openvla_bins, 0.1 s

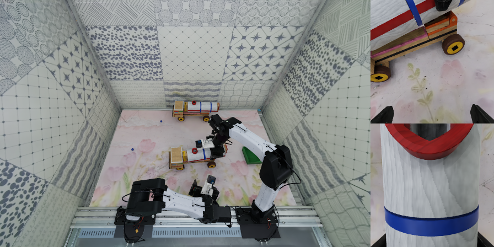R 140 161 848, -29 66 70, -15 -75 64, 76. L 93 316 776, 7 -32 94, 95 30 4, 86. Camera 894, 0 -63 -78

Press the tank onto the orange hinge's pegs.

128 128 128 129 128 128 100 128 128 128 128 128 128 255
